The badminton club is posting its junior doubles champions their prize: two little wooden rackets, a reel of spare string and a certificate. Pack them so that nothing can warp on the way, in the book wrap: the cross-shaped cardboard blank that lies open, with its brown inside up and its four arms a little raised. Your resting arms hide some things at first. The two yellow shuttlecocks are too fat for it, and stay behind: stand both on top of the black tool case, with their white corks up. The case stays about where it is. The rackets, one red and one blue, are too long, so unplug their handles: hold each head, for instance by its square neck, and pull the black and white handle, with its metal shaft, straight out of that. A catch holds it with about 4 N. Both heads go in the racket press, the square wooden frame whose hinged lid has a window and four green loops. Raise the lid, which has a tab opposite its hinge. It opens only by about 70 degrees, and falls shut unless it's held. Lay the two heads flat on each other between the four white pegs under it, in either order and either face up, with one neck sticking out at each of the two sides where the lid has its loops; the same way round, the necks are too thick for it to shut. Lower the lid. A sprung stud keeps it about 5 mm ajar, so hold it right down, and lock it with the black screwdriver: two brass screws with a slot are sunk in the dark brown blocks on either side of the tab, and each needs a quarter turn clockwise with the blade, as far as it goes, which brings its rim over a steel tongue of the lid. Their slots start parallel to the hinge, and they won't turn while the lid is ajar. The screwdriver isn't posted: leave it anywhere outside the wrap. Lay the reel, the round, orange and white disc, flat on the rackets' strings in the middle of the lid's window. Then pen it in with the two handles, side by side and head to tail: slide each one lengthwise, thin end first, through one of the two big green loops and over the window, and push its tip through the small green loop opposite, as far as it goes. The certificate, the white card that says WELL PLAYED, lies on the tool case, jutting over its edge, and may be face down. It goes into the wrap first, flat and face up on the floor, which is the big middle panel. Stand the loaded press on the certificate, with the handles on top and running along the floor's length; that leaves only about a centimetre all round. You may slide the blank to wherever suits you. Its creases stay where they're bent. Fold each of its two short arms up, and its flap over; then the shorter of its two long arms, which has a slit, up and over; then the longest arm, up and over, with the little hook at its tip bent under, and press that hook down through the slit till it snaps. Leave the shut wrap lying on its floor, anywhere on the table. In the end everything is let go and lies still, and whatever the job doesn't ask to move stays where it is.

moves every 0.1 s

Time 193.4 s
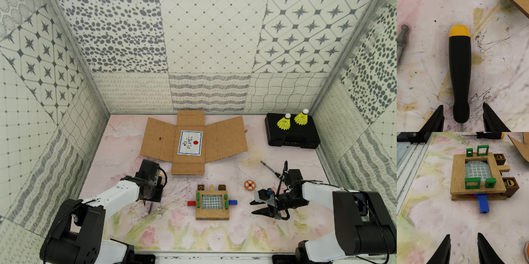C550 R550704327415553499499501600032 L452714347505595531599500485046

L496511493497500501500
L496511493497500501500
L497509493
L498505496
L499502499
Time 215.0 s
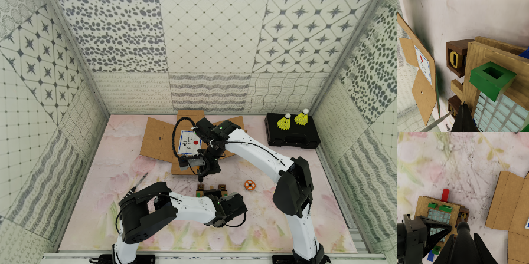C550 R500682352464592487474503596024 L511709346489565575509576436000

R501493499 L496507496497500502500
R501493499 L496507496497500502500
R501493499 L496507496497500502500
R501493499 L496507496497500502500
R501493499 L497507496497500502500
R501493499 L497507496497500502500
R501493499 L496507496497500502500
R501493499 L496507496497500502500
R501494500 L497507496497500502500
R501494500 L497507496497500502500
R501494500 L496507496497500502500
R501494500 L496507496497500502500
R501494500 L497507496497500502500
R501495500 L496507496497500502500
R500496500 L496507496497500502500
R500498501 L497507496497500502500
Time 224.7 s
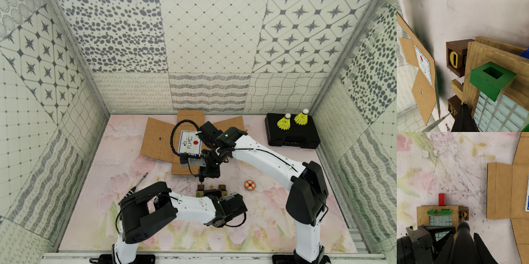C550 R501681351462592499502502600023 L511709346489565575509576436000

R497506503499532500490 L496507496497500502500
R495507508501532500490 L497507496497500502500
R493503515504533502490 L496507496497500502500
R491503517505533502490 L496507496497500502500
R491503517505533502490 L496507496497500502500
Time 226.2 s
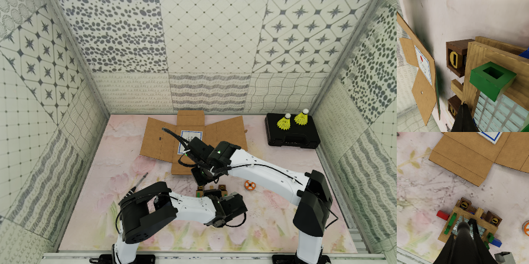C550 R503680348484595528589502545023 L511709346489565575509576436000

R493511517505533500490 L496507496497500502500
R494511516505534499490 L497507496497500502500
R495511515505534499490 L497507496497500502500
R495510515505530499490 L496507496497500502500
R496511514505525499490 L497507496497500502500
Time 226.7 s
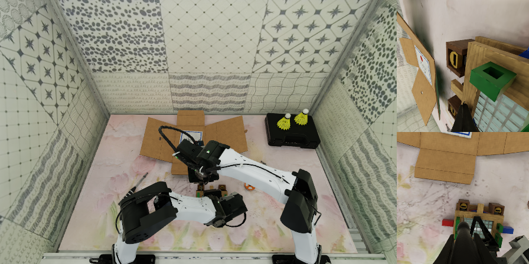C550 R502680349496595531599501510023 L511709346489565575509576436000

R497511514505521498490 L496507496497500502500
R496512514505518498490 L497507496497500502500
R494512513506516498490 L497507496497500502500
R494513513506515498490 L496507496497500502500
R494512513506514498490 L497507496497500502500
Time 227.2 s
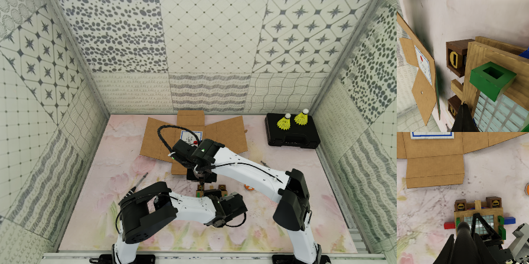C550 R503679349503595531600500491023 L511709346489565575509576436000

R494512513506514498490 L496507496497500502500
R494512513506513498490 L496507496497500502500
R494513513506513498490 L496507496497500502500
R494513513505510498490 L496507496497500502500
R494513513506507498490 L497507496497500502500
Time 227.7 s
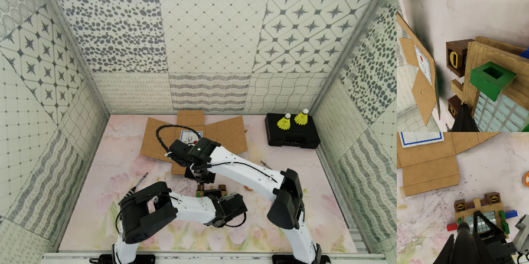C550 R503679349507595530597500478023 L511709346489565575509576436000

R494513513506504498490 L496507496497500502500
R494513513506502498490 L496507496497500502500
R493513513506501498490 L496507496497500502500
R493513513506501497490 L496507496497500502500
R493512512505501498490 L497507496497500502500
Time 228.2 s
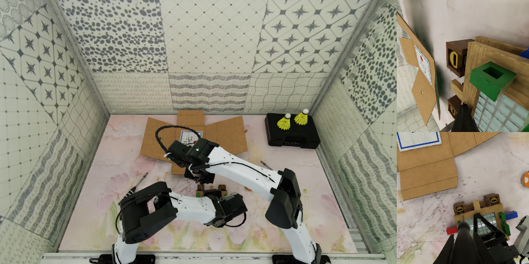C550 R503681350510594532597498476024 L511709346489565575509576436000

R493509509504501499490 L496507496497500502500
R495503506503500501490 L496507496497500502500
R496503505 L496507496497500502500
R498503504 L497507496497500502500
R500501502 L497507496497500502500
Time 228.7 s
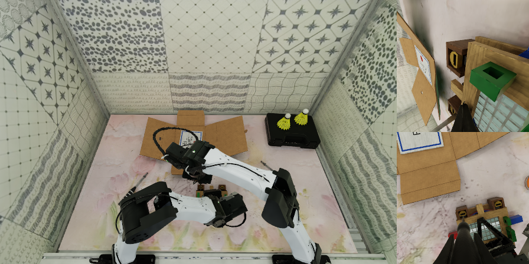C550 R501683352511593534597498475024 L511709346489565575509576436000

R501498501 L496507496497500502500
L497507496497500502500
R502496499 L496507496497500502500
R504493497500499499490 L497507496497500502500
R496486501501492501490 L497507496497500502500
R488479505503486503490 L497507496497500502500
R486476505503475504490 L496507496497500502500
R487475504504466504490 L496507496497500502500
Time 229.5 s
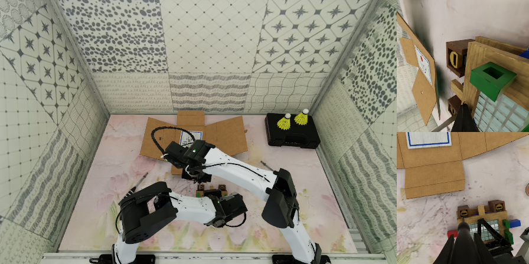C550 R500682352508593535599496489023 L511709346489565575509576436000

R490478502504459505490 L496507496497500502500
R493476500504455506490 L496507496497500502500
R494476499503453506490 L496507496497500502500
R494478498502452506490 L496507496497500502500
R493481497502451505490 L497507496497500502500
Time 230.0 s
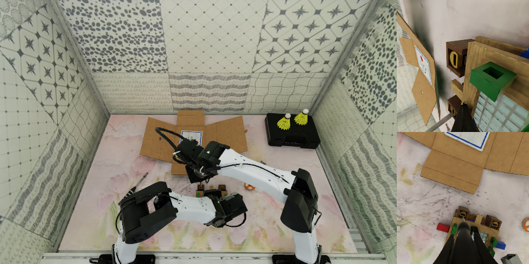C550 R500680352492593535594496533023 L511709346489565575509576436000

R493483493500450505490 L497507496497500502500
R493484490500450505490 L496507496497500502500
R493484488499449506490 L497507496497500502500
R495484486499449506490 L496507496497500502500
R495484485499449506490 L496507496497500502500
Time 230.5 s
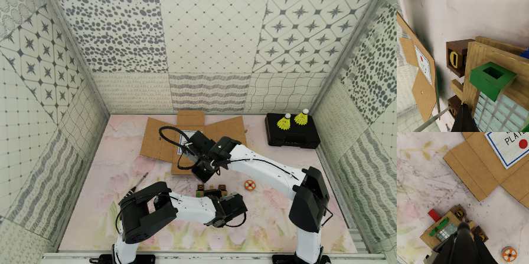C550 R501681353476594524560495580023 L511709346489565575509576436000

R496485483499449506490 L496507496497500502500
R497485481498449506490 L497507496497500502500
R499486480497449506490 L496507496497500502500
R499486479496449505490 L496507496497500502500
R494488485497453506490 L497507496497500502500
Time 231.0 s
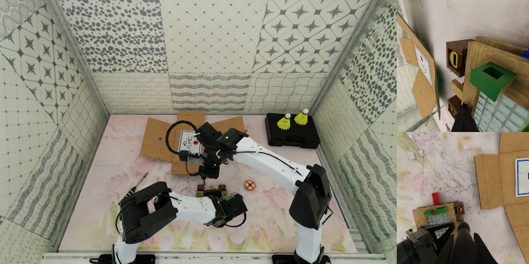C550 R502678352466594508509495599023 L511709346489565575509576436000

R491493490496458506490 L497507496497500502500
R492500490495467505490 L496507496497500502500
R494503489494476505490 L497507496497500502500
R497503485493484504490 L496507496497500502500
R497500484493489504490 L496507496497500502500
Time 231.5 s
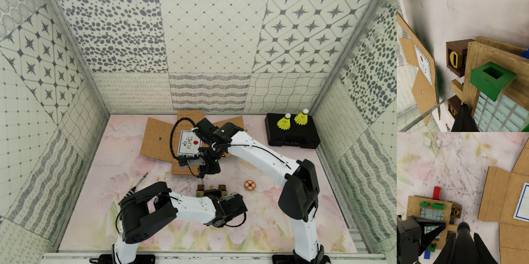C550 R501680354466594499479494598023 L511709346489565575509576436000

R496497485493493505490 L496507496497500502500
R496496486493495505490 L496507496497500502500
R497496486493496505490 L497507496497500502500
R497497486492496504490 L497507496497500502500
R497497486492496504490 L497507496497500502500
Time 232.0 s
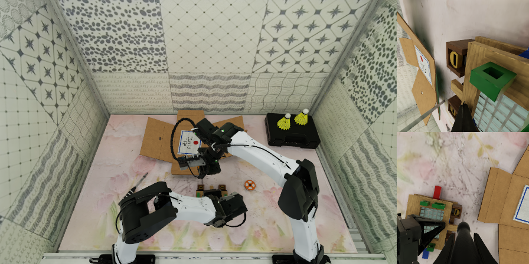C550 R500681354465594498477494597023 L511709346489565575509576436000

R497497486492496504490 L496507496497500502500
R497496488493497504490 L496507496497500502500
R497497491494498504490 L497507496497500502500
R498497494496499503490 L497507496497500502500
R498498496 L496507496497500502500
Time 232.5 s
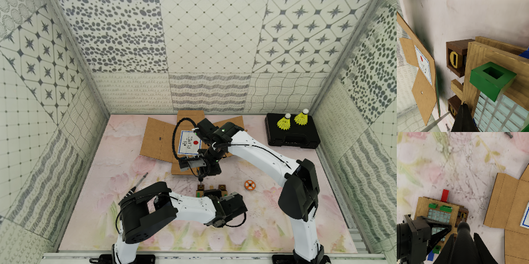C550 R500680351462592491474499597023 L511709346489565575509576436000

R499499498 L496507496497500502500
L496507496497500502500
L497507496497500502500
L496507496497500502500
R501500501 L497507496497500502500
R501501502 L497507496497500502500
R502502502 L496507496497500502500
R502502503 L496507496497500502500
R502502502 L496507496497500502500
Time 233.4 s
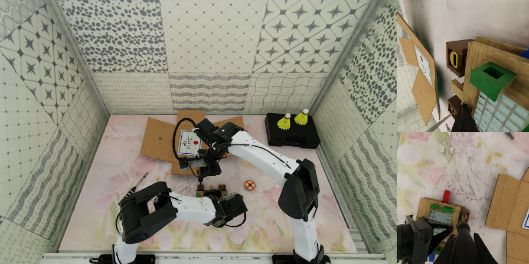C550 R500680351462592490474500597023 L511709346489565575509576436000

R501501502 L497507496497500502500
L496507496497500502500
L496507496497500502500
L497507496497500502500
L496507496497500502500
L497507496497500502500
L496507496497500502500
L497507496497500502500
R500500501 L497507496497500502500
R500501501 L496507496497500502500
L496507496497500502500
R500501502 L497507496497500502500
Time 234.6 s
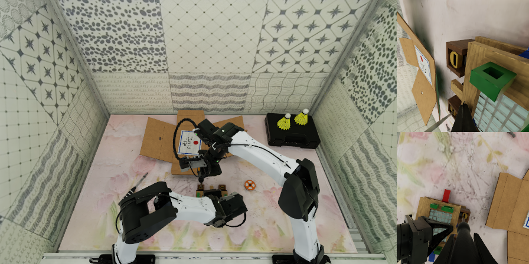C550 R500681351462592490474500597023 L511709346489565575509576436000

L496507496497500502500
R500501502 L496507496497500502500
R500502502 L497507496497500502500
R499502503 L496507496497500502500
R499503503 L497507496497500502500
R499504503 L496507496497500502500
R500505501 L496507496497500502500
R500506500 L497507496497500502500
R500505500 L497507496497500502500
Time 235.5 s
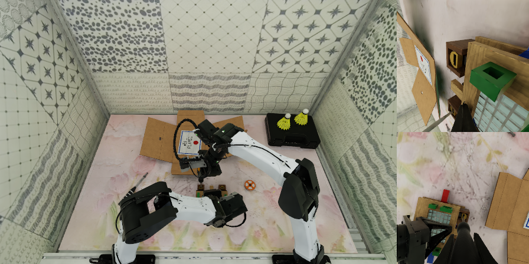C550 R500682351462592490474500597023 L511709346489565575509576436000

R500502501 L496507496497500502500
L496507496497500502500
L497507496497500502500
L497507496497500502500
L496507496497500502500
L496507496497500502500
L497507496497500502500
L496507496497500502500
L497507496497500502500
L496507496497500502500
L497507496497500502500
L496507496497500502500
L497507496497500502500
L497507496497500502500
L496507496497500502500
L496507496497500502500
R499503503498501499490 L497507496497500502500
R499504505497501500490 L496507496497500502500
R498503507497505500490 L496507496497500502500
R497503508497509500490 L497507496497500502500
R497503508498512500490 L497507496497500502500
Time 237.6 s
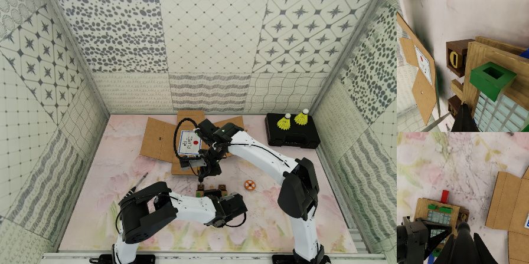C550 R500682352461592490478501597023 L511709346489565575509576436000

R496503508499514500490 L497507496497500502500
R497503508500516500490 L497507496497500502500
R497503508501517500490 L496507496497500502500
R497503508501519499490 L497507496497500502500
R497503508501520499490 L497507496497500502500
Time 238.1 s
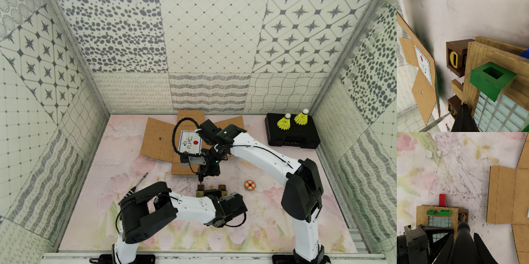C550 R500682353459591494495504600023 L511709346489565575509576436000

R498502509501523499490 L496507496497500502500
R498502509502524499490 L497507496497500502500
R499503509502526498490 L496507496497500502500
R499503508502527498490 L496507496497500502500
R500503508502528498490 L497507496497500502500
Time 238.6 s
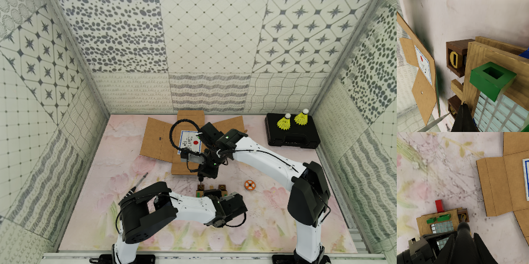C550 R500682353460591504522505597023 L511709346489565575509576436000

R501503507502528498490 L496507496497500502500
R502503507501528498490 L497507496497500502500
R502504507501528498490 L496507496497500502500
R503504506501529498490 L496507496497500502500
R504504505501529497490 L497507496497500502500
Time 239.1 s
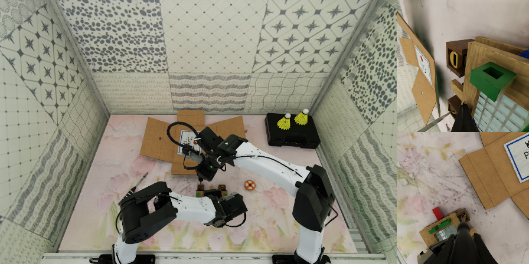C550 R501682354463592515547505588023 L511709346489565575509576436000

R505504504500529497490 L497507496497500502500
R505505504500529497490 L497507496497500502500
R506505503500529497490 L496507496497500502500
R507505502500529497490 L496507496497500502500
R508505502500529497490 L497507496497500502500
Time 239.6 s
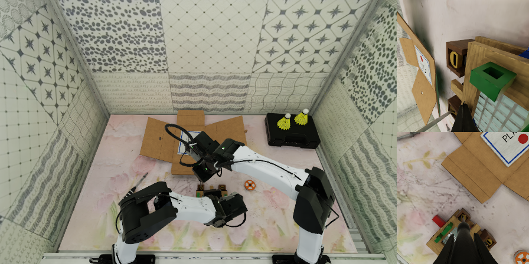C550 R501682354471592525572504570023 L511709346489565575509576436000

R508505501500529497490 L496507496497500502500
R508506501499529497490 L497507496497500502500
R508506500499529497490 L497507496497500502500
R509506500499528496490 L496507496497500502500
R508506499498528495490 L497507496497500502500
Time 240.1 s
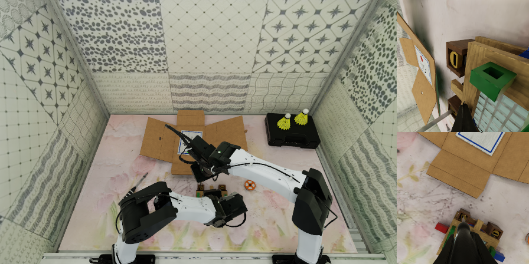C550 R502682354481592533591504542023 L511709346489565575509576436000

R508506499498528495490 L496507496497500502500
R509506498498528495490 L496507496497500502500
R510506497498529495490 L497507496497500502500
R510506496498528495490 L496507496497500502500
R507506497499525495490 L497507496497500502500
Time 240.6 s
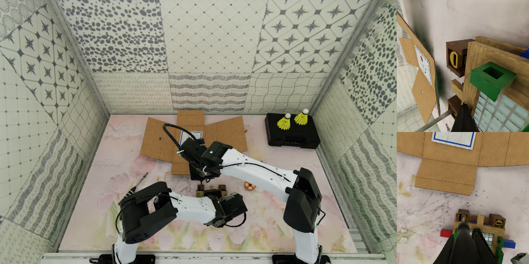C550 R502682354492593536599503513023 L511709346489565575509576436000

R503505497499522496490 L496507496497500502500
R503505498499516496490 L496507496497500502500
R503505498499514496490 L496507496497500502500
R504505497499513497490 L496507496497500502500
R504505497499513497490 L497507496497500502500
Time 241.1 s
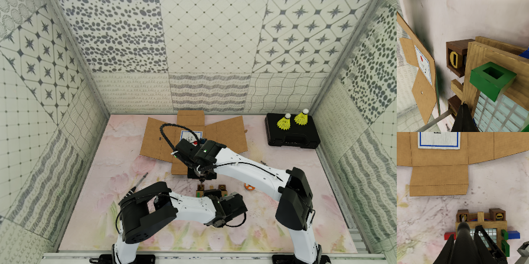C550 R502682354500593537600502496023 L511709346489565575509576436000

R504505497499513497490 L497507496497500502500
R503505497499513496490 L496507496497500502500
R500500500500500500490 L496507496497500502500
R500500500500500500490 L496507496497500502500
L497507496497500502500
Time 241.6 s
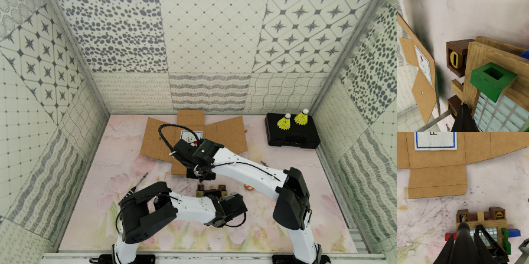C550 R502682354502593537600501493023 L511709346489565575509576436000

R499500498 L497507496497500502500
R499500498 L497507496497500502500
R499499495500496499490 L497507496497500502500
R500498493501491498490 L497507496497500502500
R502492493500491497490 L497507496497500502500
R505487493500492497490 L497507496497500502500
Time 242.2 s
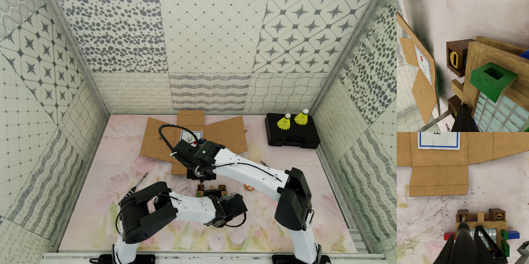C550 R502682354500593537600501498023 L511709346489565575509576436000

R495476497501488499490 L497507496497500502500
R486465501503483503490 L497507496497500502500
R492466501503473503490 L497507496497500502500
R502475499503464501490 L497507496497500502500
R513484495502458499490 L497507496497500502500
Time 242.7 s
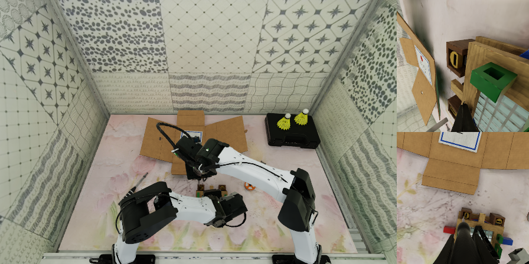C550 R499678353492593536598501520023 L511709346489565575509576436000

R516480497503456501490 L497507496497500502500
R513476500504455504490 L497507496497500502500
R509477499504453505490 L497507496497500502500
R508480497504452505490 L497507496497500502500
R508482496504452504490 L497507496497500502500
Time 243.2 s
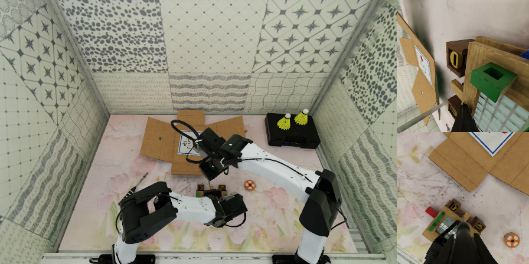C550 R509678353476594525573500568023 L511709346489565575509576436000

R509484494504452504490 L497507496497500502500
R510484492504451505490 L497507496497500502500
R513486488503451505490 L497507496497500502500
R516487485503451505490 L497507496497500502500
R518489481502451504490 L497507496497500502500
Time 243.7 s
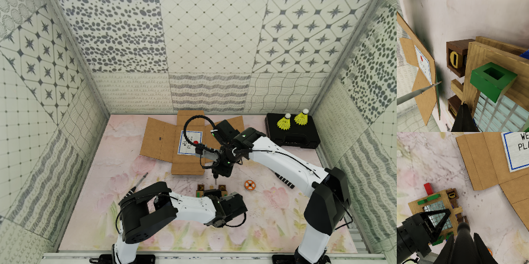C550 R516678354466593510528500596023 L511709346489565575509576436000

R519490478501451504490 L497507496497500502500
R517490482501456504490 L497507496497500502500
R515491487501461505490 L497507496497500502500
R510495490500471505490 L497507496497500502500
R505500491499478504490 L497507496497500502500
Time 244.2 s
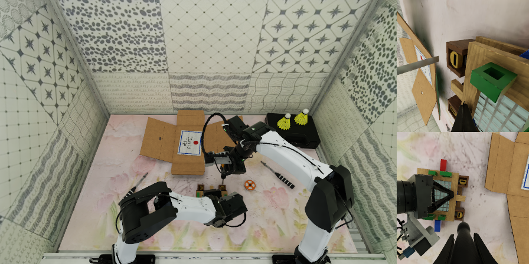C550 R523678353463593497485497599023 L511709346489565575509576436000

R502504489497486503490 L497507496497500502500
R501505488496491502490 L497507496497500502500
R501503489495495501490 L497507496497500502500
R500500491496497502490 L497507496497500502500
R499497493496498502490 L496507496497500502500
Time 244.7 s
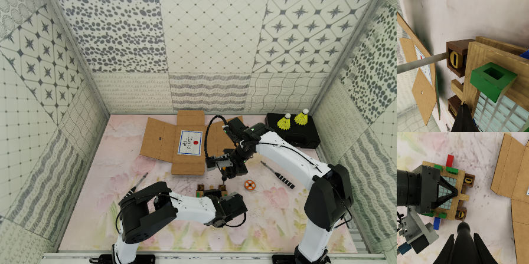C550 R523681352463593494476497597023 L511709346489565575509576436000

R499497493496499502490 L497507496497500502500
R498496493496499502490 L497507496497500502500
R498496493496499502490 L497507496497500502500
R499497494496499502490 L497507496497500502500
R500497495497499501490 L497507496497500502500
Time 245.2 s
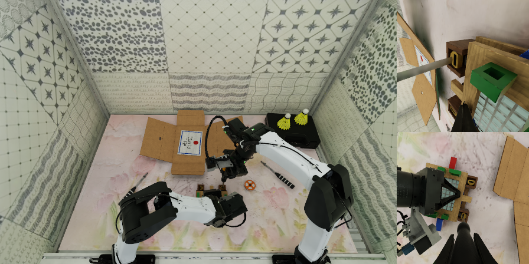C550 R523680351462592492476499597023 L511709346489565575509576436000

R500497497 L497507496497500502500
R499498499 L497507496497500502500
R499498501 L497507496497500502500
L497507496497500502500
L497507496497500502500
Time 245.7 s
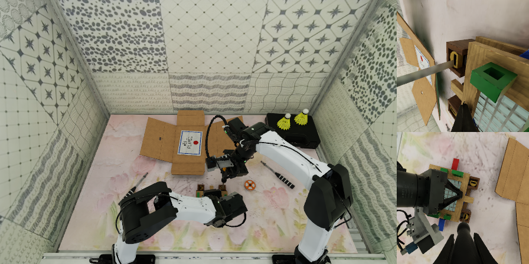C550 R523680350462592490475501597023 L511709346489565575509576436000

L497507496497500502500
L497507496497500502500
R500500502 L497507496497500502500
R500501503 L497507496497500502500
R500501503 L497507496497500502500
R501502503 L497507496497500502500
R501501502 L497507496497500502500
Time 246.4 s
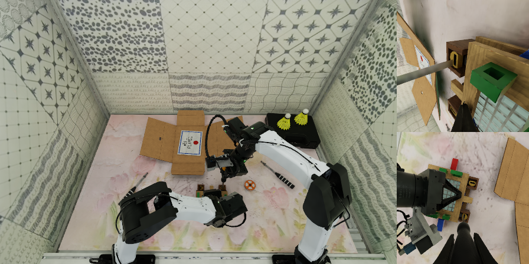C550 R523680350462592490475501597023 L511709346489565575509576436000

L497507496497500502500
L497507496497500502500
L497507496497500502500
L497507496497500502500
L497507496497500502500
L497507496497500502500
L497507496497500502500
R500501501 L497507496497500502500
L497507496497500502500
R500502501 L497507496497500502500
R500503501 L497507496497500502500
R500503501 L497507496497500502500
R500504501 L497507496497500502500
R500504500 L497507496497500502500
R500505500 L497507496497500502500
R500506500 L497507496497500502500
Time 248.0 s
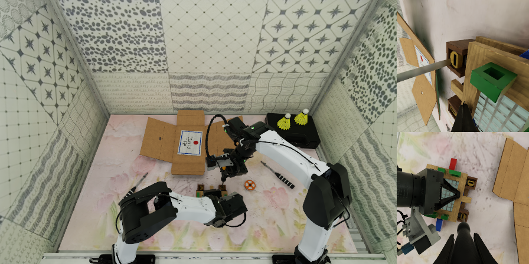C550 R523680351461592490475500597023 L511709346489565575509576436000

R500506500 L497507496497500502500
R501507500 L497507496497500502500
R501507499 L497507496497500502500
R501508499 L497507495497500502500
R501509498 L497507496497500502500
